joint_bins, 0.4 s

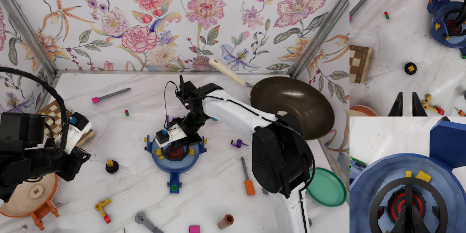R joints 31 130 107 -65 -31 -90, 338 -3 55, -24 45 -86, 86 51 2, 10. L joints -3 58 52 -53 15 22, 249 246 173, 49 -29 -82, -49 -87 1, 14. Camera 8 8 696, 58 -1 -81, 0 -100 1

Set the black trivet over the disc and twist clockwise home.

128 127 123 132 128 128 0 128 128 128 128 128 128 38
